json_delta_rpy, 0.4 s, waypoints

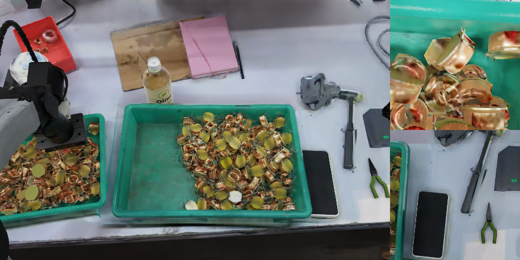R 274 -345 311, 46 2 -89, 0 -100 -2, 93. L 368 306 78, 19 4 -98, 18 -98 0, 48. Camera 24 35 753, 47 -3 -88, -6 -100 0

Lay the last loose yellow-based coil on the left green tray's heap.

{"right": {"position": {"x": -0.1, "y": 0.1, "z": 0.0}}, "left": {"position": {"x": -5.8, "y": 3.8, "z": 54.5}, "rotation": {"roll": -0.3, "pitch": 0.0, "yaw": 0.0}, "grip": 0.54}}
